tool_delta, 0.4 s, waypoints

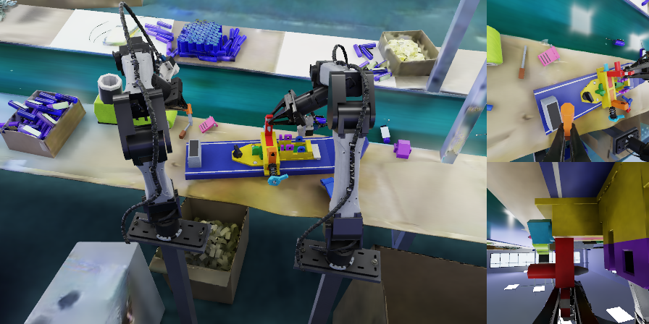R 83 853 934, -86 51 -6, 6 -1 -100, 18. L -166 781 908, 49 81 32, 87 -46 -16, 7. Camera 970, 0 74 67, 100 0 0

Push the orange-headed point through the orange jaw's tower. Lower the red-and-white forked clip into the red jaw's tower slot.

R493499498501497499500 L500500500500500500493
